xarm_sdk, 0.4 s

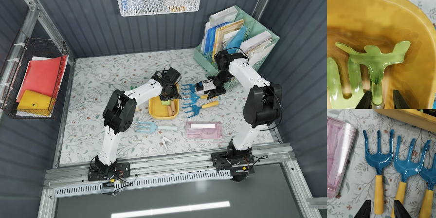R 303 -225 124, -7 35 -94, 98 19 0, 28. L 368 -47 41, 28 -27 -92, 3 -96 28, 27. Camera -163 38 922, 46 -3 -89, -10 -99 -2
right.set_servo_cartesian([302.7, -224.8, 124.5, 180.0, -20.6, 101.1])
right.set_gripper_position(267)
left.set_servo_cartesian([367.7, -46.6, 41.2, 162.9, -15.3, 6.2])
left.set_gripper_position(258)

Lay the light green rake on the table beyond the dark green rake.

right.set_servo_cartesian([295.4, -227.6, 127.5, 180.9, -20.9, 100.4])
right.set_gripper_position(272)
left.set_servo_cartesian([366.0, -45.0, 26.9, 164.3, -14.9, 6.2])
